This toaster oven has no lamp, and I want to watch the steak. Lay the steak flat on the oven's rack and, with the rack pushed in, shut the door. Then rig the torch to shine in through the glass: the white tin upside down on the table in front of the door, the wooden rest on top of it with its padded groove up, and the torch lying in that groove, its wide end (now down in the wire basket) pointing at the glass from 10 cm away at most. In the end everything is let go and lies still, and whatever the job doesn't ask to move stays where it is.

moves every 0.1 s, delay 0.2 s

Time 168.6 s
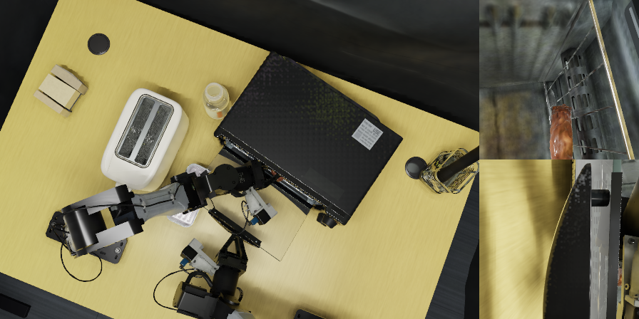C584 R497786235523541588527410535023 L525785273593533518468594491008

R499501498 L506501511504497501493
R499501498 L507501511503497502493
R499501498 L506501511503497502493
R499501498 L506501512503496502493
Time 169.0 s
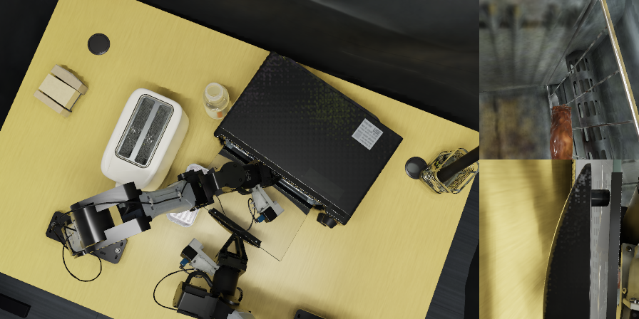C584 R497786235523541588527410535023 L528785274593532518469595492008

R499501498 L506501511503496502493
R499501498 L504501511503496502493
R499501498 L501501510503496502493
R499501498 L499502510503496502493
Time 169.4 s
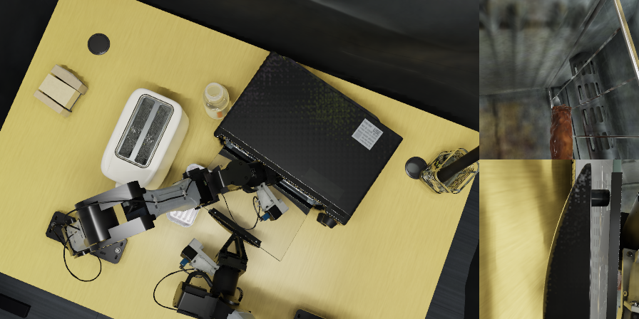C584 R497786235523541588527410535023 L530785275593532518469595492008

R499501498 L498501510503496502493
R499501498 L498501509503496502493
R499501498 L498502509503496502493
R499501498 L498501509503496502493
R499501498 L498501508503497501493
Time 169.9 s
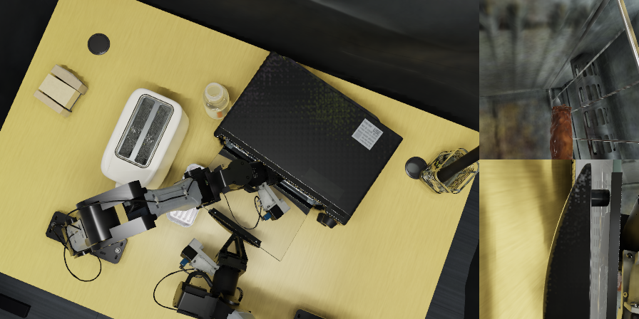C584 R497786235523541588527410535023 L531785275593533518469595492008

R499501498 L498501508502497501493
R499501498 L498501507502497501493
R499501498 L498501506501497500493
R499501498 L498501505
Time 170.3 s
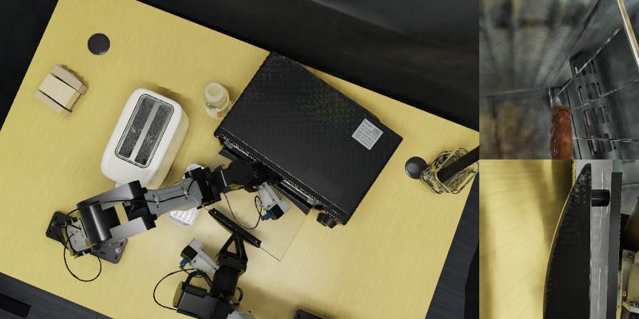C584 R497786235523541588527410535023 L531785276592533520468594493008

R499501498 L499501503
R499501498
R499501498
R499501498
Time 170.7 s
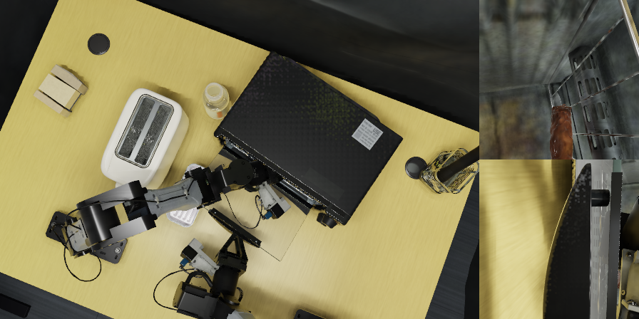C584 R497786235523541588527410535023 L531785276592533521468594493008

R499501498
R499501498
R499501498
R499501498 L499500500500500500539
R499501498 L499500500500500500539
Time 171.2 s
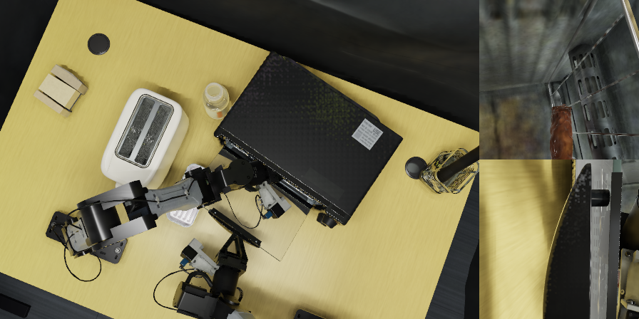C584 R497786235523541588527410535023 L531785276592533522468594494008

R499501498 L499500499500501500525
R499501498 L500499498
R499501498 L500499498
R499501498 L500499498
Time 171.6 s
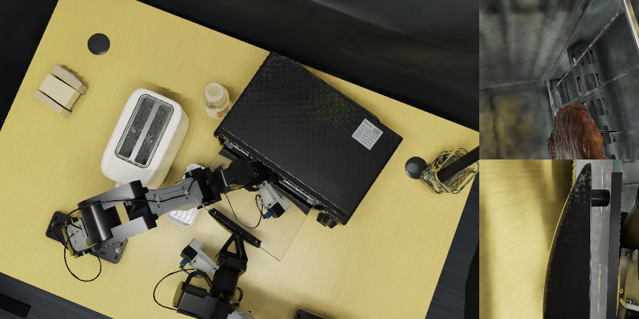C584 R497786235523541588527410535023 L531785277592533523468594493046

R499501498 L485496496
R499501498 L471493494500501499500
R499501498 L473492494
R499501498 L470490493
R499501498 L466486491
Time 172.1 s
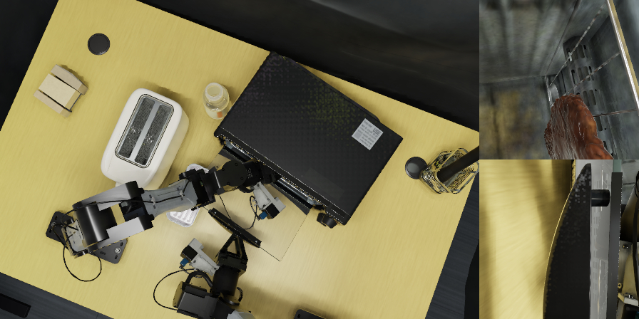C584 R497786235523541588527410535023 L525786276591533523468594493046

R499501498 L459481488
R499501498 L460475487500502499500
R499501498 L465471487
R499501498 L466470487501502498527
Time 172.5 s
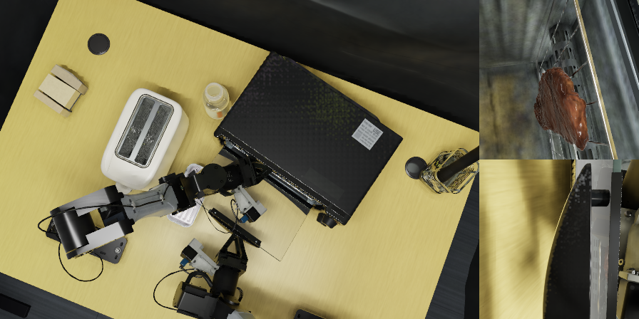C584 R497786235523541588527410535023 L512784274591535523466594492046

R499501498 L464473487501502498527
R499501498 L462474487500501499513
R499501498 L473479490
R499501498 L475477490498498498513
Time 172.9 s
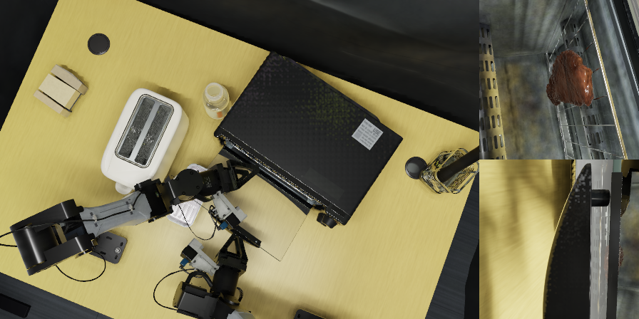C584 R497786235523541588527410535023 L502777271591535524466594491072

R499501498 L470479489494494500513
R499501498 L468477490492491499506
R499501498 L473464495491486495500
R499501498 L476462497489484495500
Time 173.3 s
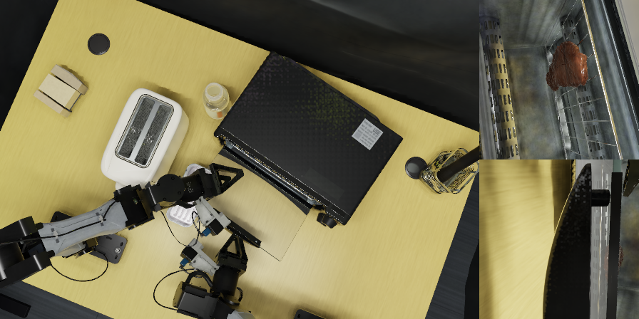C584 R497786235523541588527410535023 L491769268589538526465593486085

R499501498 L482466500491485495500
R499501498 L484459503491483493500
R499501498 L480460502488480494500
R499501498 L475459501486478494500
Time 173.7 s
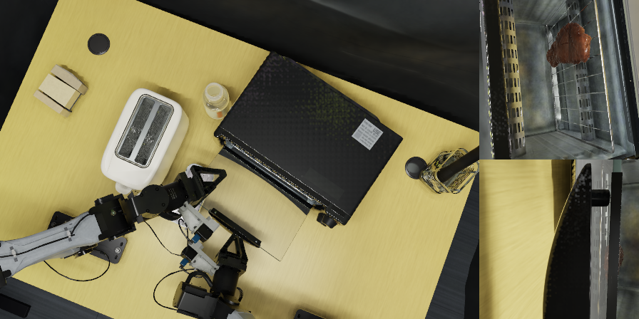C584 R497786235523541588527410535023 L484764266584543534466590471085

R499501498 L474455503486476492500
R500495500495499502490 L479459504488478492500
R502489502492499505490 L483465504490481492500
R502483504488499508490 L485471503491484493500
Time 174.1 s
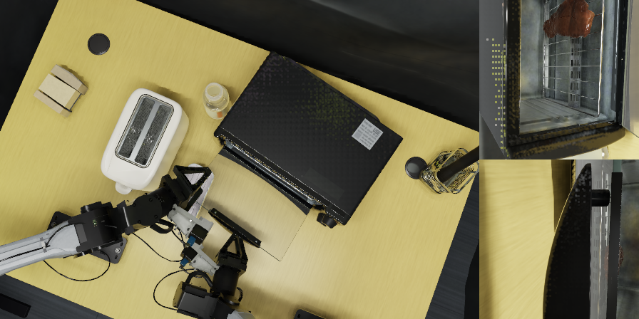C584 R497786235523541588527410535023 L476756265575550543472583452085

R503477507486500510490 L485473501492486494500
R506468511483500514490 L483470500490483494500
R508462515480500517490 L480468499488480495500
R510456519479499520490 L480471500487477495500
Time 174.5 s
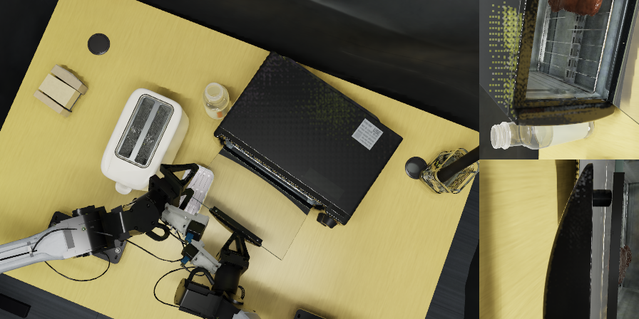C584 R497783236520550584531415543023 L471753265568556548478578441085

R511455521479499521490 L483477501486476495500
R507465516485499517490 L490484501490481495500
R509465518487499517490 L490484500490481494500
R512461520486500518490 L487483498489480494500
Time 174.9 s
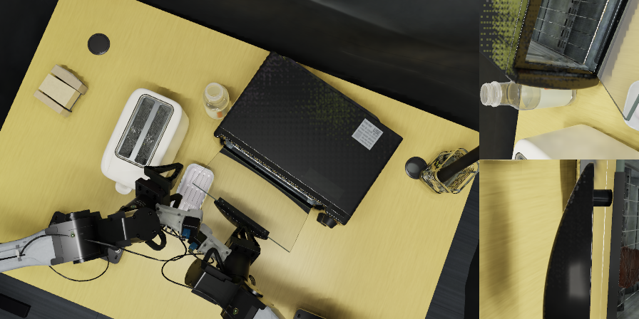C584 R501773242511572569544435562023 L465748264554566552490567427085

R510464518489500517490 L491483499492484494500
R511468520488500517490 L492483499491483493500
R514470523486500517490 L489487497489481495500
R517470529482501519490 L490491494487478495500
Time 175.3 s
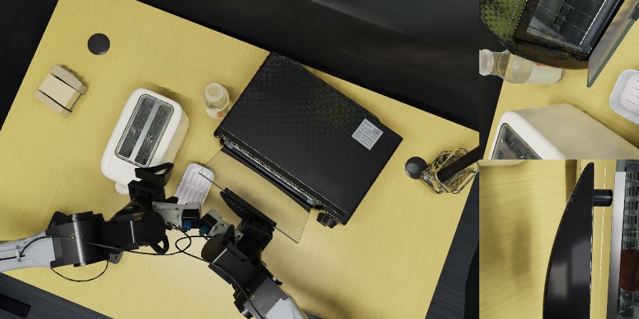C584 R504768246502582557550450571023 L461746263545572553502559419085

R518474531481501519490 L493494492485477494500
R519477533481501520490 L494498493485476494500
R521479533481501520490 L496500493485475494500
R521486531481501519490 L498504491484476494500
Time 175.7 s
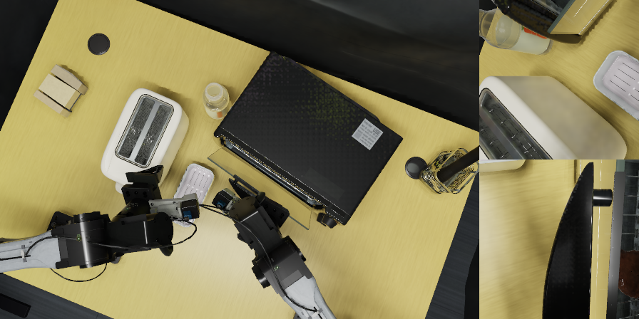C584 R510762255489592536556476579023 L458747261531581550518547414085

R520491530481501518490 L499507490484476494500
R514495522488501513490 L500511489483476495500
R508497514494502509490 L502514488483475496500
R505499506497502505490 L503519488483475496500
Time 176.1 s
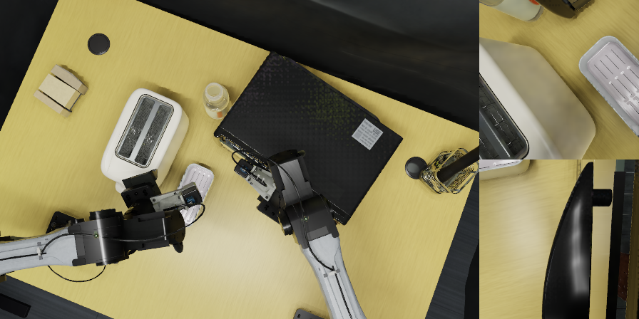C584 R516759263475595517558501582023 L457751259520588543539534414085

R504499506498502505490 L503521488483475497500
R504499506498502505490 L502525487482475498500
R504499506498502505490 L501529487482475499500
R504499506499503504490 L500533486482475501500
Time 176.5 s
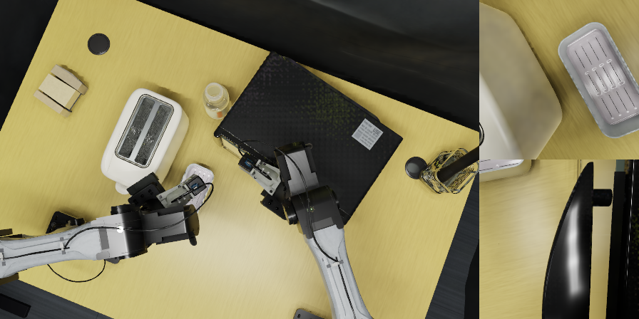C584 R516759263474595515557502582023 L459758256511594532559520422085

R504499506499503504490 L500533486483477501500
R504499506499503504490 L500525488487482501500
R504499506499503504490 L499520489488484500500
R504499506499503504490 L500517490489485500500
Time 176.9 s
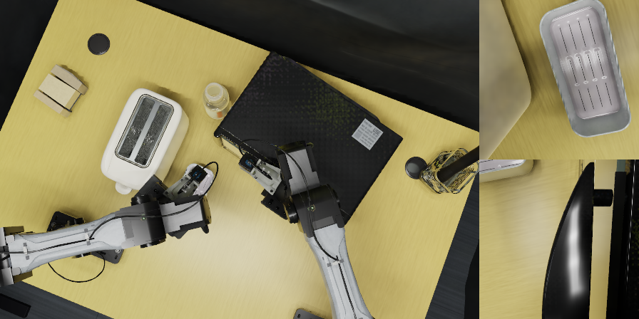C584 R516759263473595515557503582023 L460768254503598519575510435085

R504499506499503504490 L499518491489486501500
R504499506499503504490 L499516491491489501500
R504499506499503504490 L499512492492490501500
R504499506499503504490 L500509492492491500500
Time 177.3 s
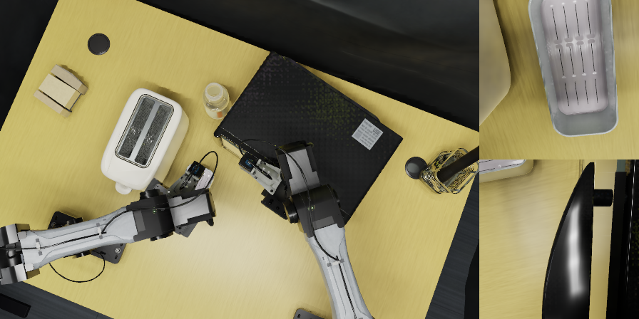C584 R516759263473595515557503582023 L461772252502599511582505443085

R504499505499503504490 L501509493493491500500
R504499506499503504490 L502509493493492500500
R504499506499503504490 L501510492493492501500
R504499506499503504490 L499508494494493501500
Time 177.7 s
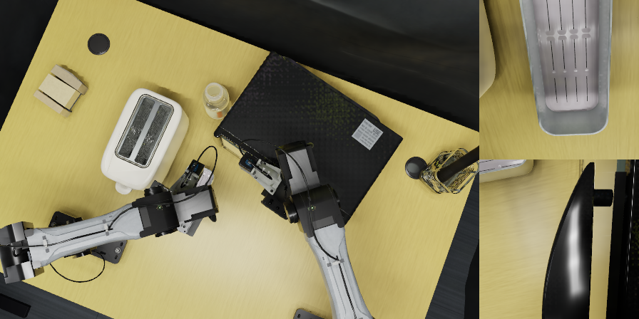C584 R516759263473595515557503582023 L463774251502600504587500451085

R504499505499503504490 L498506495496495501500
R504499506499503504490 L497504496497497501500
R504499506499503504490 L497503497
R504499506499503504490 L496503498
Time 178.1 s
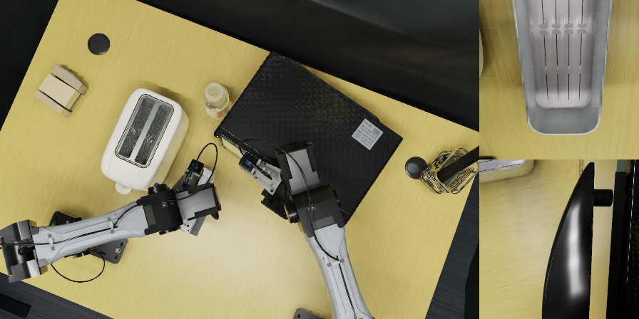C584 R516759263473595515557503582023 L464776250502600500590499456085

R504499506499503504490 L496503498
R504499506499503504490 L497502498
R504499506499503504490 L498501499
R504499506499503504490
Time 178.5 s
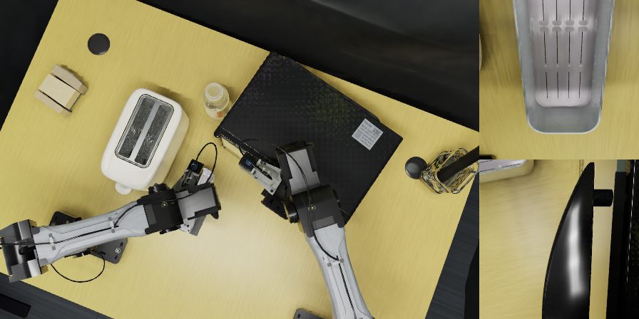C584 R516759263473595515557503582023 L463776249501600499590499456085

R504499506499503504490
R504499506499503504490
R504499505501503502514 L499515499
R503500504503503501514 L501530499
R503495503503503501512 L501540498
R509492504503504497500 L500538497
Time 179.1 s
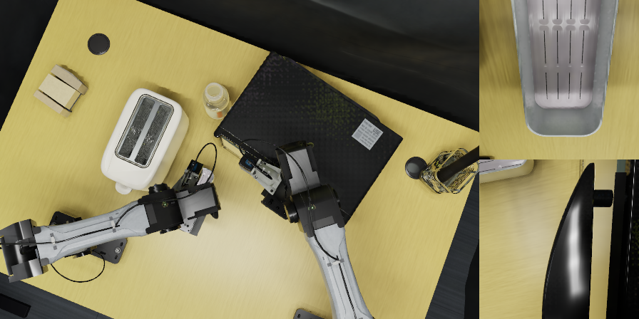C584 R515759263471595514557505582029 L463779249501600499590498457085

R511491505504504496500 L499526497
R511486505504504496500 L500512497
R512482506504504496500 L502502498
R511475506506504495500 L504500499
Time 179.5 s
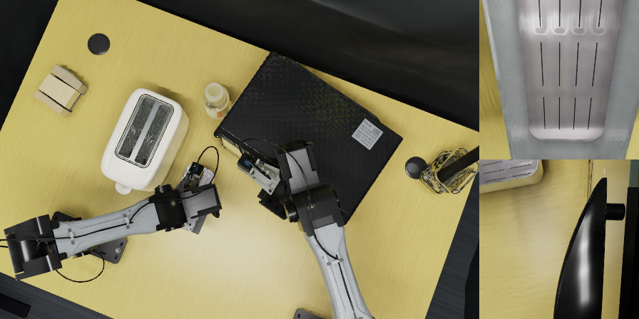C584 R514759263469594513556507582035 L462791249499600498590500457085

R510471506508503495500 L503500499
R509474505508503495500 L503499499
R508477504508503494500 L503500498
R508479503508503494500 L503500499
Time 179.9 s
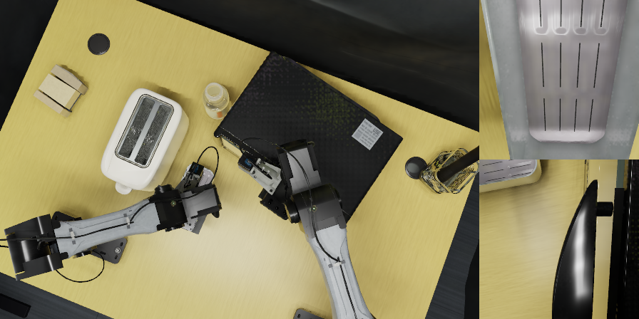C584 R515754263470594515557505582035 L463791249500600498591500458085

R507479503508503494500 L502499499
R505478502508503494500
R504477501509503494500
R505477501509503495500
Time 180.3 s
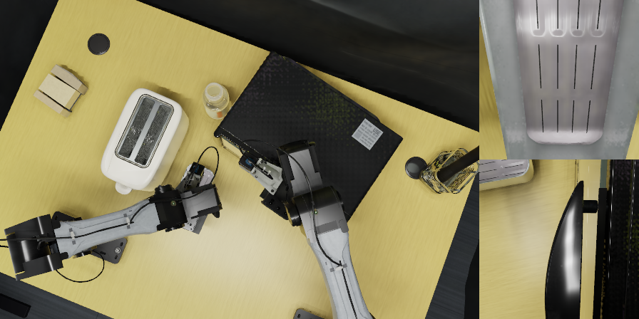C584 R516752264473595518557501582035 L463791249500600499590499457085

R506479500508503495500
R506479501508503496500
R506480500507503497500
R506481500507503497500
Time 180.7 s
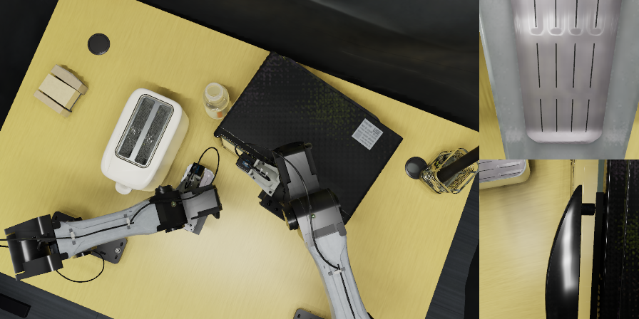C584 R516750264476595520557497582035 L463791249500600499590499457085

R505482500507503498500
R505482500507503498500
R505483499506503498500
R504483499505502499500
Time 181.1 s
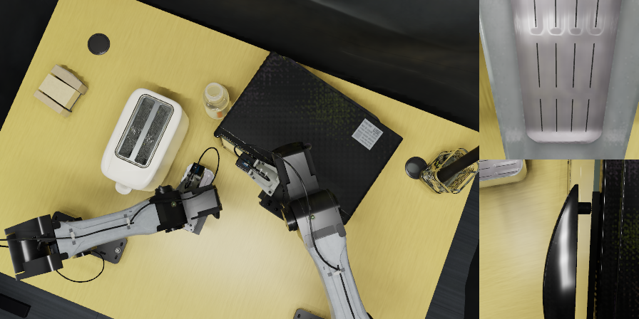C584 R516750264478595521558495582035 L463791249500600499590499457085

R502487499504501500500
R501494499
hold
R499503500
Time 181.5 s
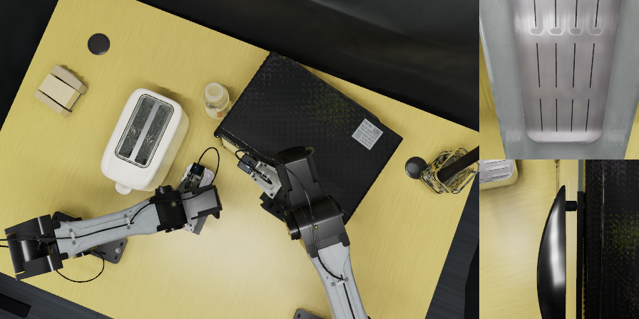C584 R517745264479594527559491580035 L463791249500600499590499457085

R499503500
R499503500
R500503500
R500503500
R500503500
R500503500
R500503500
R500503500
R500503500
R500503500
R500503500
R500503500
R500503500
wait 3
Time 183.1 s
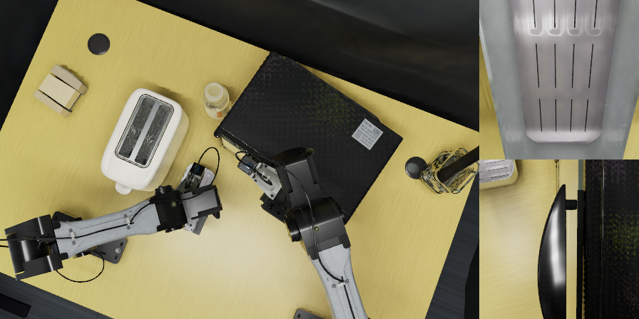C584 R517745264479594526559491580035 L463791249501600499590499457085

hold
L501507500
L501514500
L500519499
L493523498
L489523497499500504500
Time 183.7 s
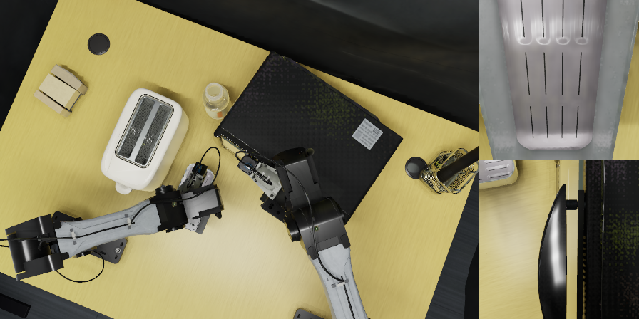C584 R517746264479594526559491580035 L466792249504600500590496457085

L489519497499500504500
L489522497499500504500
L489525497499500504500
L488528496498500505500
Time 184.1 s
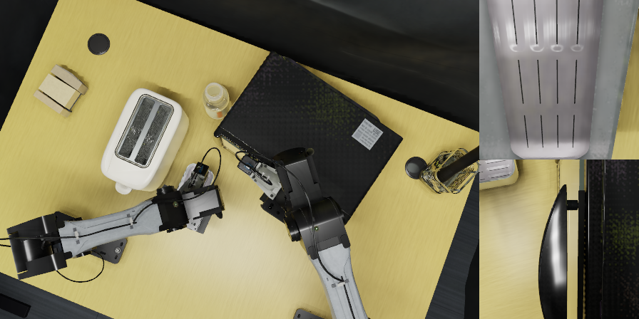C584 R517746264479594526559491580035 L466793249505600500590496457085

L488531496498500505500
L488533496498500506500
L488532496497500506500
L488532496497500506500
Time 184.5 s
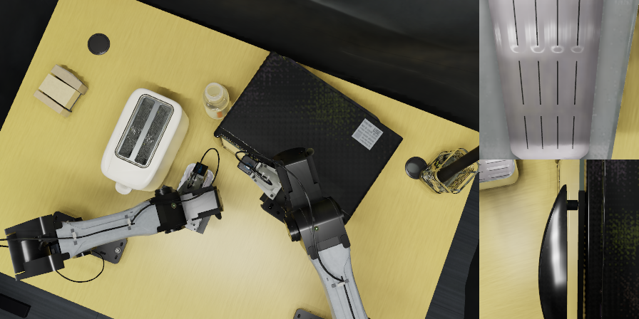C584 R517746264479594526559491580035 L466793250506600502590495457085

L488531496497500506460
L488531496497500506460
L489531495496501506460
L481528494496501509460
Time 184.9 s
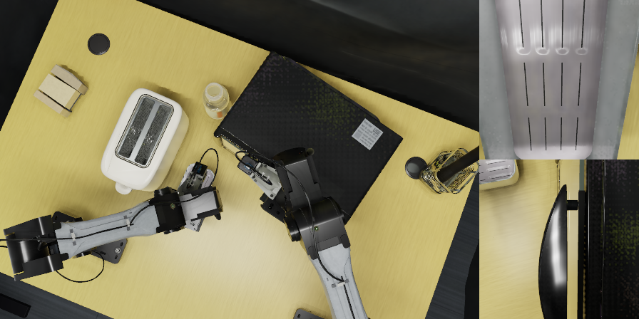C584 R517746264479594526559491580035 L468794250509600502590493458046

L481517496497501508466
L488509498498500504488
L489508498499500504500
L489508497499501504500
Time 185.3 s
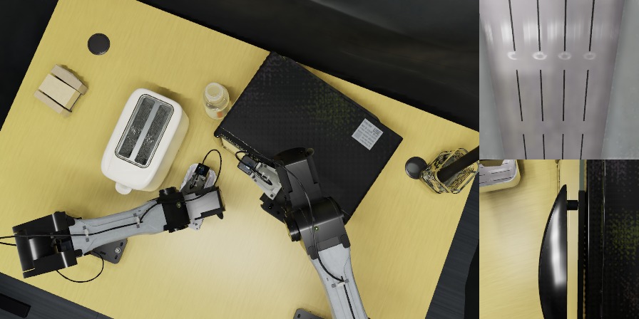C584 R517746264479594526559491580035 L466799249505600500590496458000

L489508498499500504500
L490507498499500503500
L493505499
L497502499
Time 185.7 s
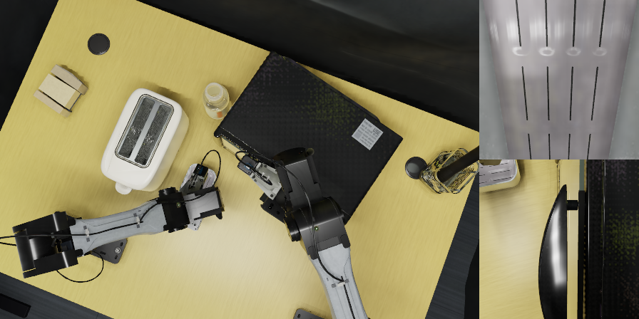C584 R517746264479594526559491580035 L464800249503600500591498458000

hold
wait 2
L500485500
L500470500
L507461503500501497514
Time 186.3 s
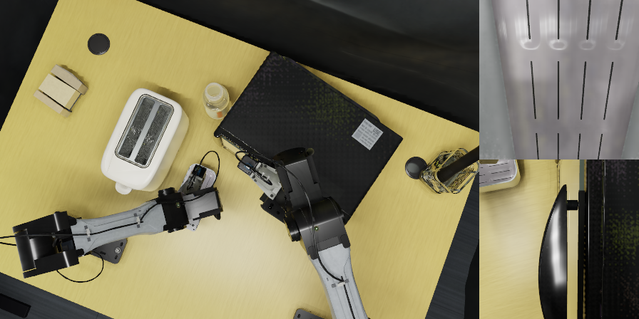C584 R517746264478594526559491580035 L462801248499600499590500457000

L518456507502501492514
L518467508502500492536
L516479509501500493527
L513487510501499494538
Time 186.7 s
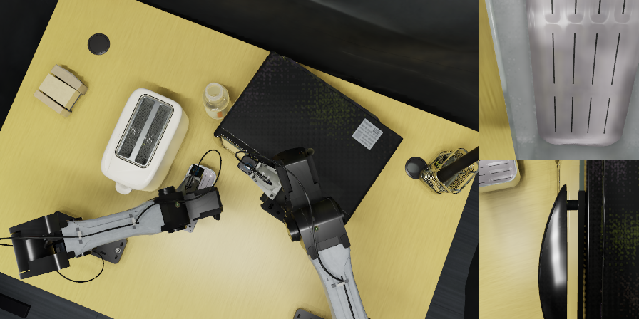C584 R517746264479594526559491580035 L462792248497600498590502456027

L512490511501500495527
L513492510501500496539
L514493511501500496527
L512494509501500497512
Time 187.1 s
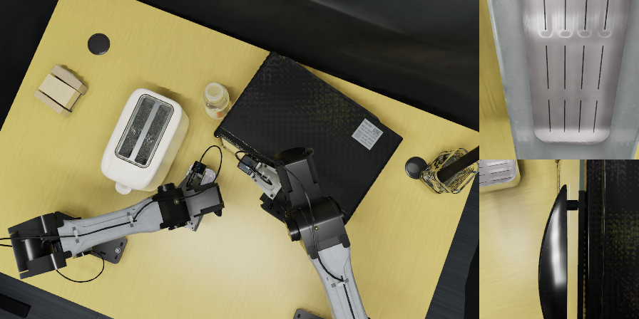C584 R517746264479594526559491580035 L464791250499600499590500456079

L510493507501499497500
L509493505501499497500
L509492505501499496500
L509493505501499497500
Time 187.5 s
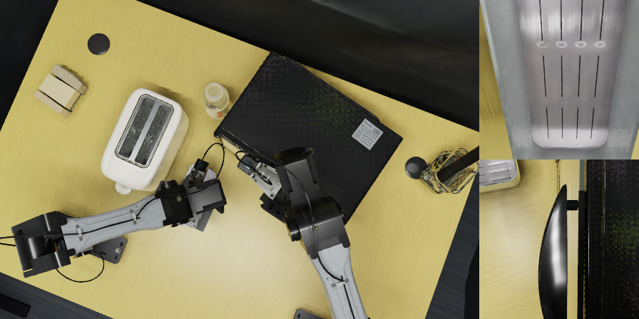C584 R517746264479594526559491580035 L465791251499600498590501456091

L508493505501499497500
L507494504
L503497502
L502498501
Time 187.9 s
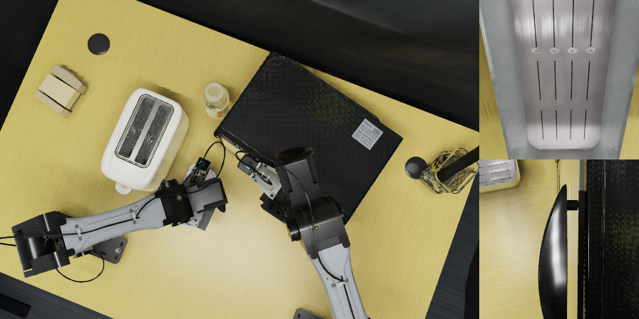C584 R517746264479594526559491580035 L466790252501600499590499456091

hold
hold
hold
hold
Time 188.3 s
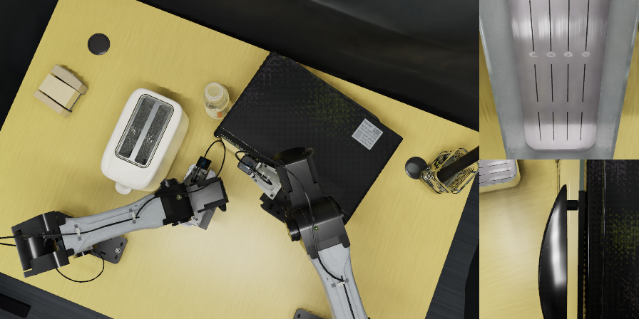C584 R517746264479594526559491580035 L467789252502600499590498456091

L498503500
L497506500
L496509499
L494512498499500502500
L491514497499500503500
L489516496498500504500
L489516496499500503500
L491516496499500503500
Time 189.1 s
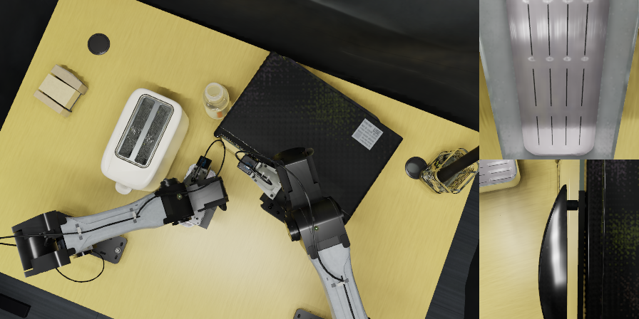C584 R517746264479594526559491580035 L467791253502600499590498457091

L491516496499500503500
L492516497
L491516496
L491516496
